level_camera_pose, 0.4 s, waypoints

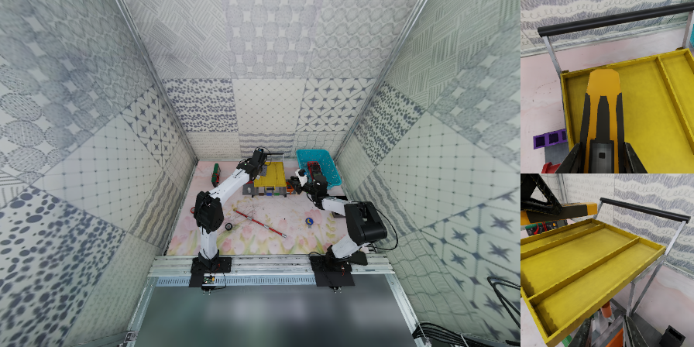R 190 719 535, -71 23 67, 68 0 73, 25. L -2 673 590, 16 70 69, 98 0 -22, 34. Camera 887, 0 77 63, 100 0 0
R548680384429523567568500573025 L500668397516570569598500478034

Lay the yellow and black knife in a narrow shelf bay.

R548680384429522566568500573026 L497674400500568573600500501023
